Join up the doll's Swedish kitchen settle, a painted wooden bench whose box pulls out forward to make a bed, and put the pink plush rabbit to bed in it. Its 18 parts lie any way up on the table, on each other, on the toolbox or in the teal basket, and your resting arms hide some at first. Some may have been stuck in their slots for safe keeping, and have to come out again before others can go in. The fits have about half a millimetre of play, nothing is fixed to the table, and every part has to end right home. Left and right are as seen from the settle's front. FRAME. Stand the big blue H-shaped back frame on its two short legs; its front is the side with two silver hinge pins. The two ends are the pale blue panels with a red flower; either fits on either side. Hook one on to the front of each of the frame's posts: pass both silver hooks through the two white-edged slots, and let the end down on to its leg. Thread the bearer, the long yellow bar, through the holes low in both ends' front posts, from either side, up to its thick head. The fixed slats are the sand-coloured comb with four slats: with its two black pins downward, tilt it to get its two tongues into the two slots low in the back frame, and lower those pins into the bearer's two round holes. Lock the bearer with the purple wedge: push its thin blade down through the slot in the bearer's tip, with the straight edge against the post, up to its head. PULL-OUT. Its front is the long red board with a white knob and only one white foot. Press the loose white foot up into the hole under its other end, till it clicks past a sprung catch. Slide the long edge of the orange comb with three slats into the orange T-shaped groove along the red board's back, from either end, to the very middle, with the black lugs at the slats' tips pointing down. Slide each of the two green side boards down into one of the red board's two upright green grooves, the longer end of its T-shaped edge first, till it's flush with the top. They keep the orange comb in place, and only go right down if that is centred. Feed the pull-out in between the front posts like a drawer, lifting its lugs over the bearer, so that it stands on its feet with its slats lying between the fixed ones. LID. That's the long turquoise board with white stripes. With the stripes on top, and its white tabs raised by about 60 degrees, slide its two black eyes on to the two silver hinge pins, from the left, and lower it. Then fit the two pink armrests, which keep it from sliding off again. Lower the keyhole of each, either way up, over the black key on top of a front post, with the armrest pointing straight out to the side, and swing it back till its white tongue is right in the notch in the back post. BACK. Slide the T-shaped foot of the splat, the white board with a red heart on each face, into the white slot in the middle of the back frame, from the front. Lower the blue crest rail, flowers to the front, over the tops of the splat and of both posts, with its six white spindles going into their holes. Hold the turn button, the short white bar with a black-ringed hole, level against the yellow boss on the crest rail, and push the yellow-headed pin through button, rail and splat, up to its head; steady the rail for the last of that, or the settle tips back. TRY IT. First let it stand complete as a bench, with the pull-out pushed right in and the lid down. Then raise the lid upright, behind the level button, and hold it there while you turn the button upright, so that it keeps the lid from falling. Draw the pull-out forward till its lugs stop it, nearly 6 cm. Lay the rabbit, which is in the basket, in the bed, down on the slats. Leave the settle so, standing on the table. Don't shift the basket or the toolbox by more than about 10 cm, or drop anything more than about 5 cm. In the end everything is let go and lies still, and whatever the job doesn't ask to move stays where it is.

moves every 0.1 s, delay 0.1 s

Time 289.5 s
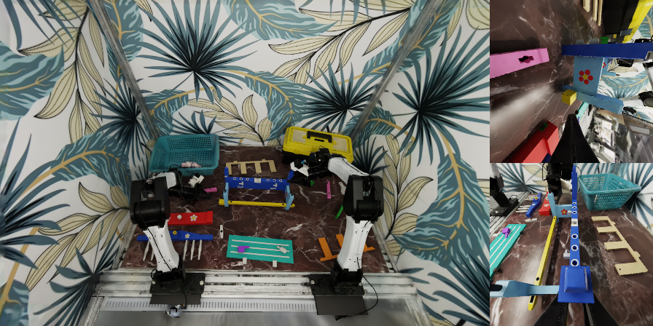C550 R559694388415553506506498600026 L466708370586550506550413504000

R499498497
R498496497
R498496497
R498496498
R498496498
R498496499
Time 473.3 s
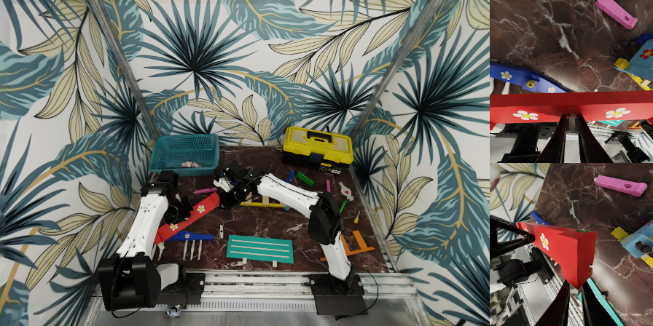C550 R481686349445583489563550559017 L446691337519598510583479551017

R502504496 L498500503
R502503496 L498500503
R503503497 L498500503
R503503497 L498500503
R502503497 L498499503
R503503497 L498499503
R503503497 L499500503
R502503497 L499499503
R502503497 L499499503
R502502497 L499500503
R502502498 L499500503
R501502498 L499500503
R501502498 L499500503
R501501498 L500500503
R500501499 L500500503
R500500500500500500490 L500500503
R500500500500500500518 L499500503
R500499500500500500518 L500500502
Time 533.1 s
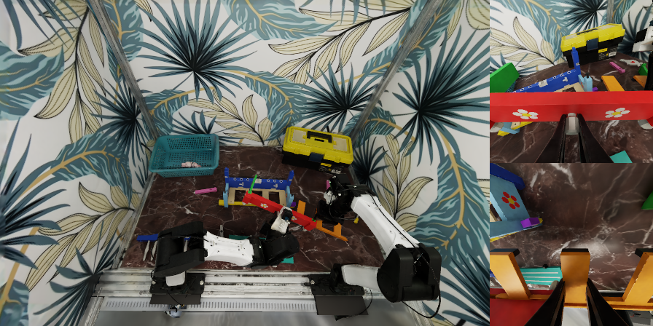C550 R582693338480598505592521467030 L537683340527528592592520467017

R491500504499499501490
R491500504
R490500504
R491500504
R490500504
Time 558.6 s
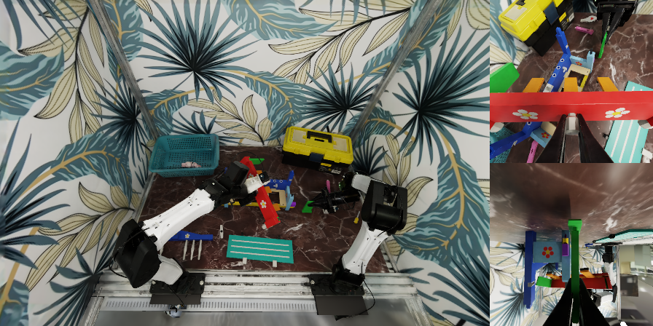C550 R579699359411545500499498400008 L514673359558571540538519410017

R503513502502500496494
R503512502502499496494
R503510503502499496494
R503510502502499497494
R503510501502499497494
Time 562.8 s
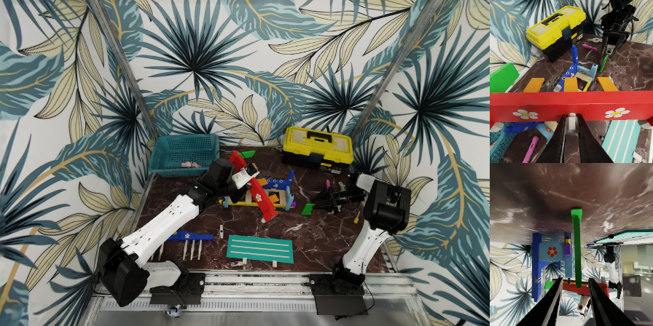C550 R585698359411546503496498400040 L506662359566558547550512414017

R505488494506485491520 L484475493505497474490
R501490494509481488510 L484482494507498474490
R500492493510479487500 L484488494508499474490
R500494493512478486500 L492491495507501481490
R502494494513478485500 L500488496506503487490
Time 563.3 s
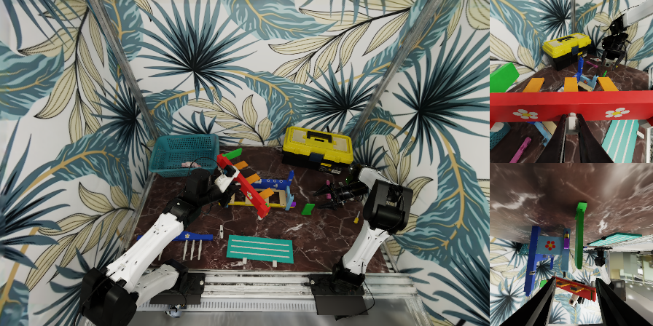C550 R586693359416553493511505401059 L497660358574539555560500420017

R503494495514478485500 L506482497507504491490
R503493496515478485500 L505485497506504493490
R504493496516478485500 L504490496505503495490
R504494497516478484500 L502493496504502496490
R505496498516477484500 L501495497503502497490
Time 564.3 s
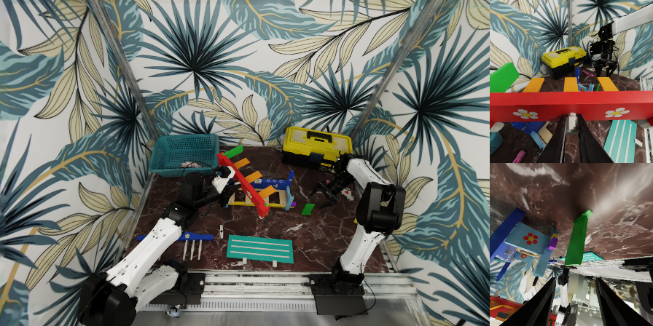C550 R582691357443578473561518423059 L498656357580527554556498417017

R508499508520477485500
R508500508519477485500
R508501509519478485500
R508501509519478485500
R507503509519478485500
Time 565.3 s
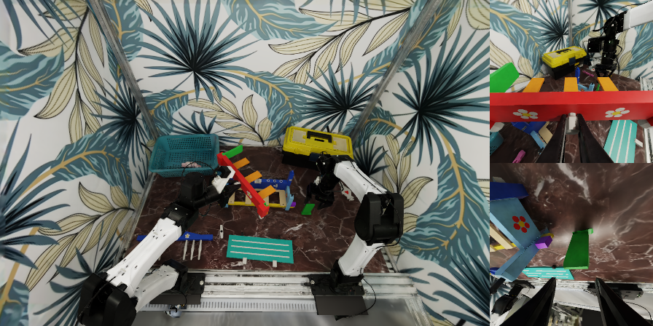C550 R579694355480596479595513470059 L498656357580527554556498417017

R507505516517484489500
R507504517516486490500
R507504516516488490500
R506504515516487490500
R505503515515489491500
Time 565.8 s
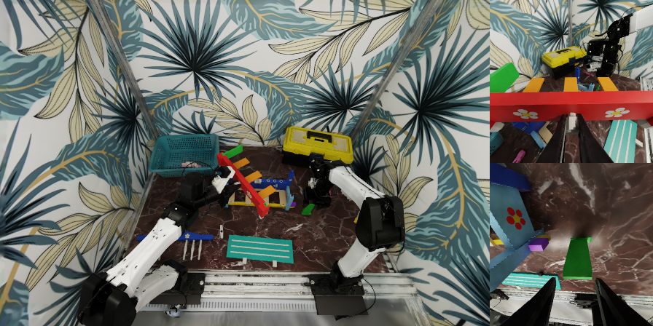C550 R578697355493599487599506489059 L498656357580527554556498417017

R506499516513492493500
R506497516511495495500
R506495515510497497500
R505495513509498497500
R505495512508498497500
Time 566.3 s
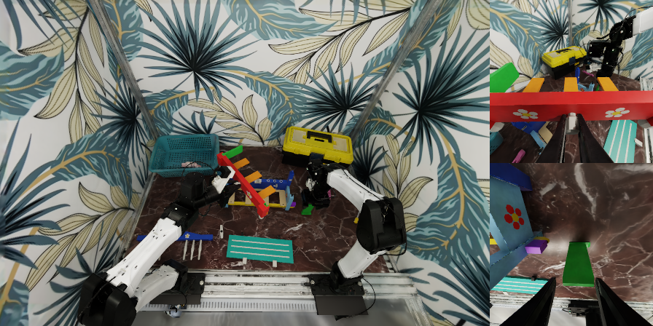C550 R578699355498600491600502496059 L497656357580528554556498417017

R505495512508498497500
R504495510507498498500
R503497507505499499500
R501499504
hold
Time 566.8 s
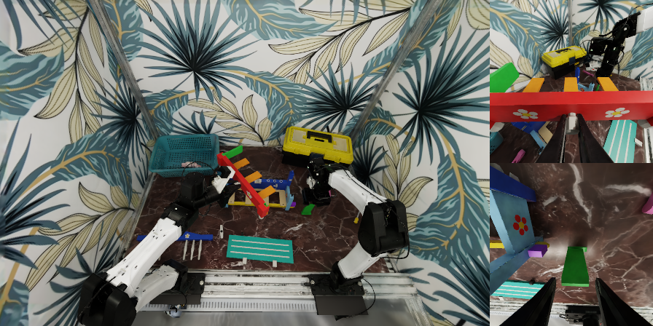C550 R579697358500600498600500498059 L497656357580528554556498417017

hold
hold
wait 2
R500510499499501500500
R500518499
R499522500498501499500
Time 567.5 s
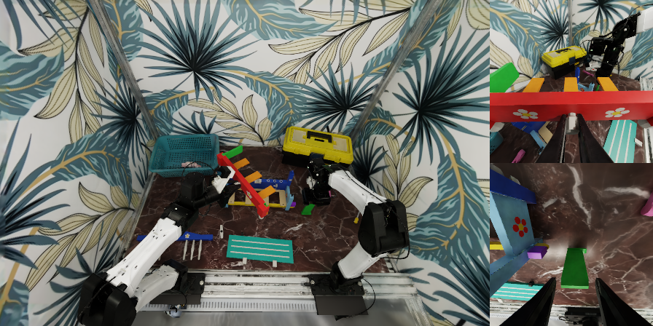C550 R580699358500600499600500498059 L497656357580528554556498417017

R499517503
R498515505
R498517503
R499517501
R499517501
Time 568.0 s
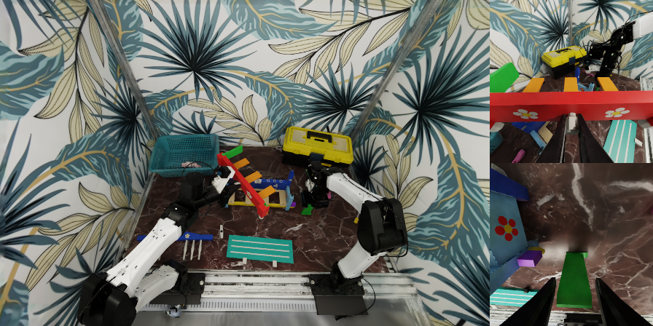C550 R580703358501600499600499498059 L497656357580528554556498417017

R498516501
R498513501
R499513501
R498513501
R499512500
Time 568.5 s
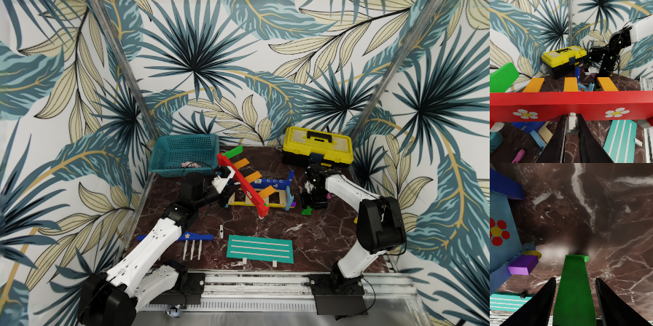C550 R580707358501600499600499498059 L497656357580528554556498417017

R499510500
R499508500
R499507500
R499507499
R499507499
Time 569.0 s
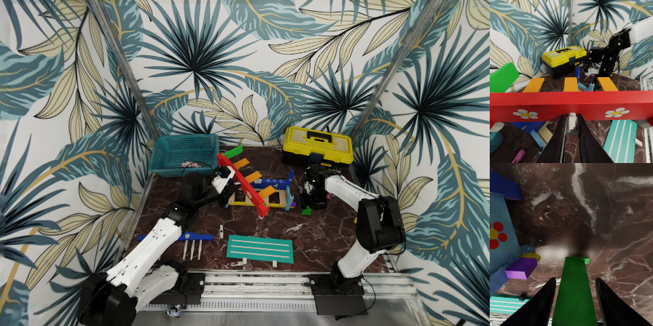C550 R579708358501600499600499498059 L497656357580528554556498418017

R499506499
R499503500
hold
hold
hold
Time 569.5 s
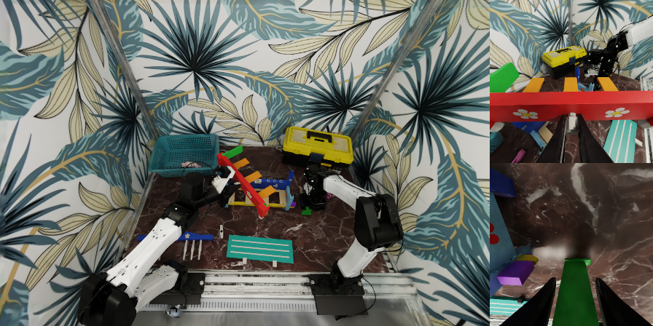C550 R579710358501600497600499498059 L497656357580528554556498418017

R500499500501501500460
R500499500501501500460
R500499500501500500460
R500500500500500500464
R500500500500500500464
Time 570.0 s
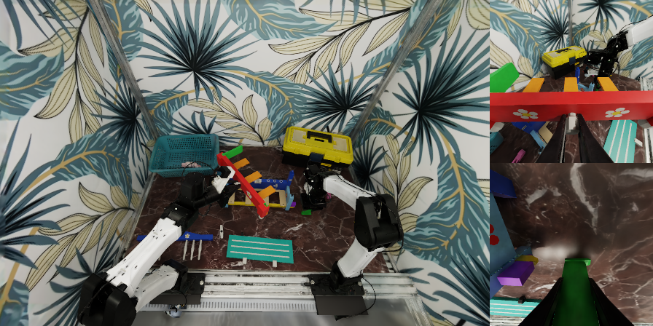C550 R579710358501600497600499497037 L497656357580528554556498418017

R500500500500500500464
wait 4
L511506504504506498490
L522511509508512495490
L533516512512519493490
L539515511515523491490
L530500504515519492490
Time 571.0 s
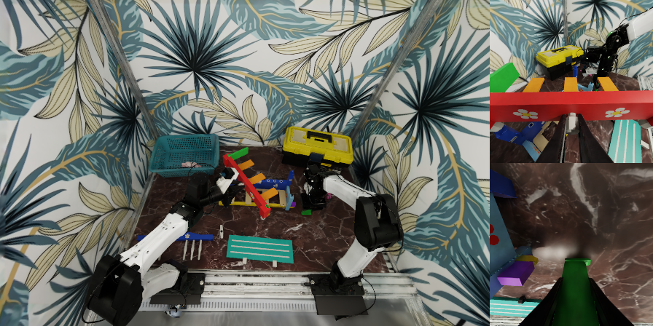C550 R579710358501600497600499497037 L503664360584525547550498413017

L528489501519518491490
L526485501520518491490
L526493502518518492490
L520497500512514495490
L518492498512512495490
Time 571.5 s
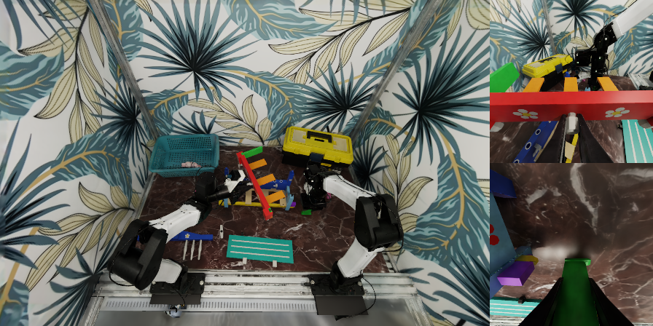C550 R579710358501600497600499497037 L511669364593514535534505406017

L518488498513512495490
L518491500512511495490
L517494500510510496490
L516494500509510497490
L515493500509509497490
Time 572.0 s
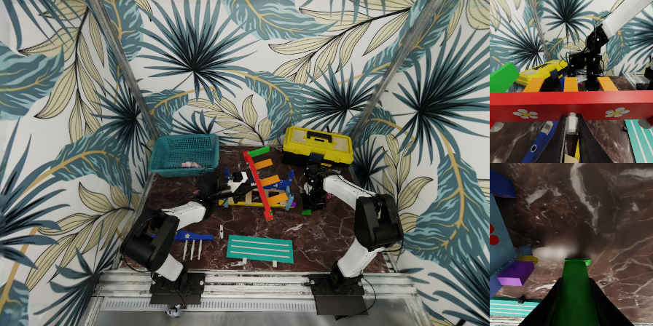C550 R579710358501600497600499497037 L515669365596507527526512404017

L515494500509509497490
L513497499507508498490
L511497498505507498490
L509496498504505499490
L508496498504504499490
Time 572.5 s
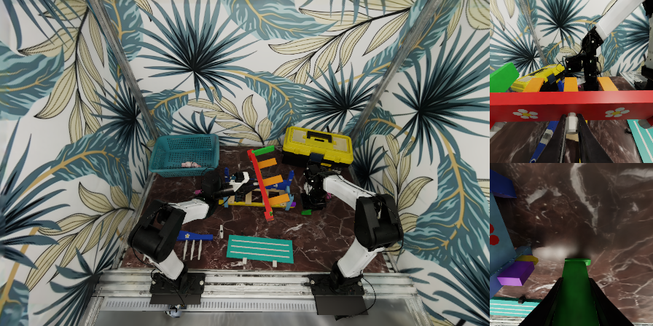C550 R579710358501600497600499497037 L517669365598503522521516404017

L507497499503504499490
L507497499503504499490
L506499499502503500490
L504500499
hold
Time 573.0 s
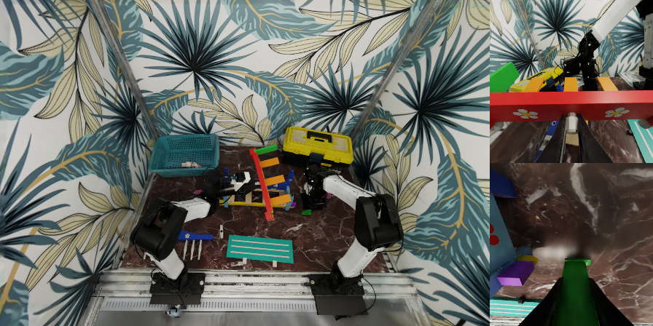C550 R579710358501600497600499497037 L519668365598502519518519404017

hold
L500502501
L499502501
hold
hold
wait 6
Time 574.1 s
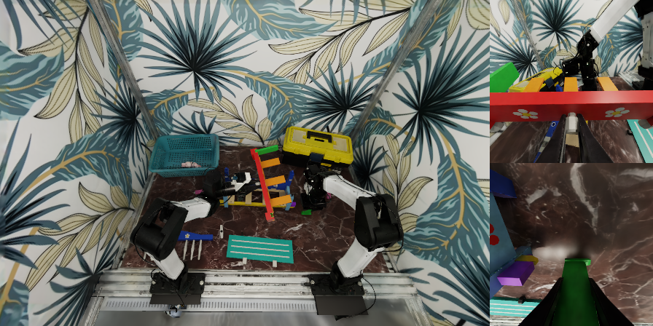C550 R579710358501600497600499497037 L519668365598502518517520403017

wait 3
R500491500
R500482500
R500474500
R500466501
R496449498502500504490
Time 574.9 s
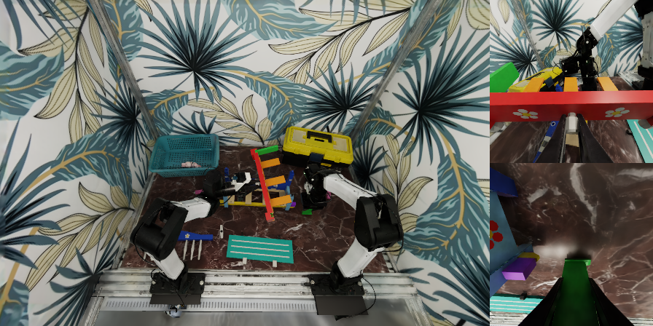C550 R579707358502600496600498497037 L519668365598502518517519403017

R493434493503500508490
R489423489503500512490
R486421484501499514490
R483424479499498517490
R481427475498497518490
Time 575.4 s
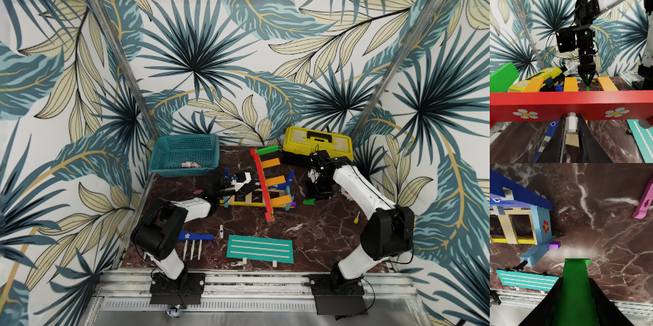C550 R576683359493600503600507497037 L519668365598502518517519403017

R478430475499496520490
R476430477501496522490
R474436484505495524490
R473441490509494525490
R472446490510493526490
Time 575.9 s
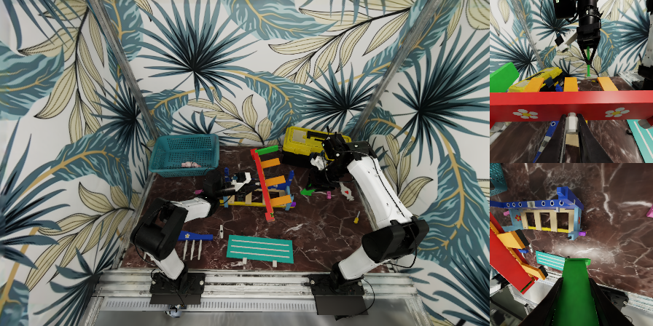C550 R569659356471595507596529501037 L519668365598502518517519403017

R470447489511491527490
R468448484510490528490
R467450480509489529490
R466452475507488530490
R465454471505487530490
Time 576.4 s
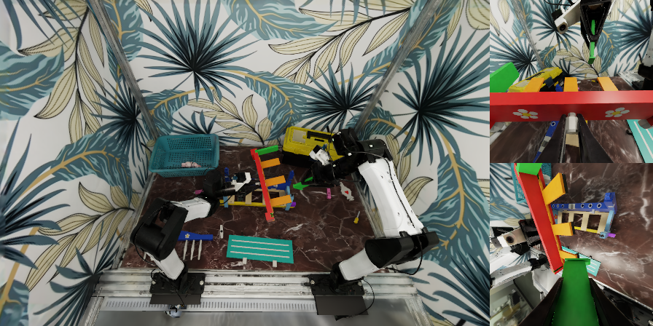C550 R559645352445583511583555511037 L519668365598502518517519403017

R466461465501487530490
R468468459498487530490
R469480457495487529490
R469487458495487529490
R469498467498487529490
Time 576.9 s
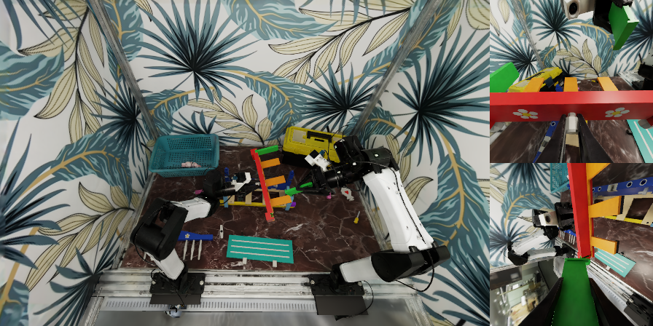C550 R550639340422563500562577515037 L519668365598502518517519403017

R471505476501489529490
R476502486505491525490
R480499493507493522490
R484496497509494519490
R487498496507495517490
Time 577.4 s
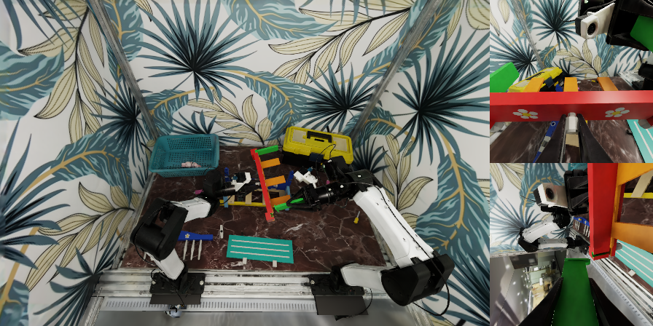C550 R542649332411543489542590515037 L519668365598502518517519403017

R490496496507496514490
R491494496506496513490
R493491496506496512490
R493492496505496511490
R494492496505496510490
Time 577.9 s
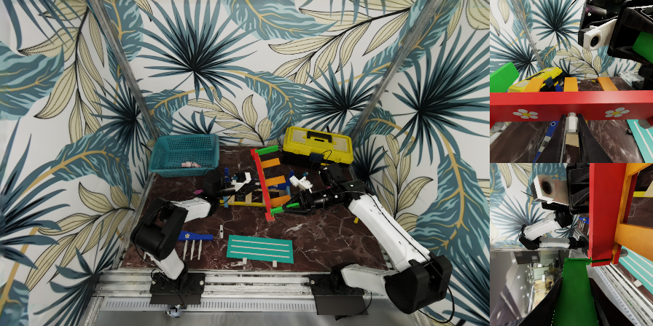C550 R539654331407536488533593518037 L519668365598502518517519403017

R494493494505496510490
R495493494505496510490
R496492495504497508490
R497489496504497507490
R498487497504498506490
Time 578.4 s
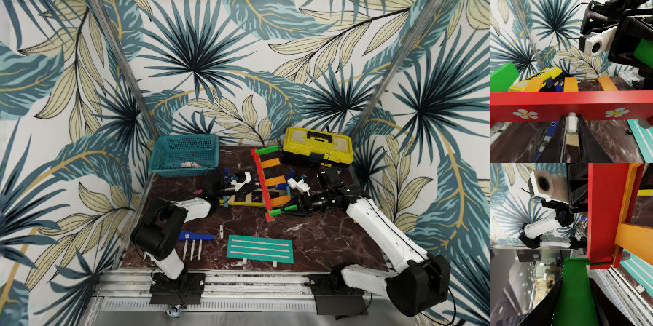C550 R538656331406532487529594519037 L519668365598502518517520403017

R498487496504497506490
R498487496504497506490
R498487496504497506490
R499488496504498506490
R499491497503498504490
